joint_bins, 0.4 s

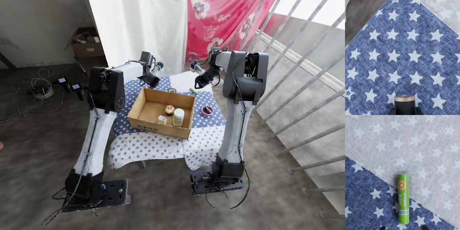R joints -9 130 105 -47 -16 -40, 512 -262 75, 34 23 -91, 55 -83 0, 33. L joints -20 149 127 -33 7 23, 592 -1 41, 49 -30 -81, -67 -73 -13, 19. Camera -65 -17 580, 59 -10 -80, -11 -99 4

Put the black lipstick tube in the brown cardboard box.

128 128 128 128 128 128 87 118 111 135 94 101 116 23
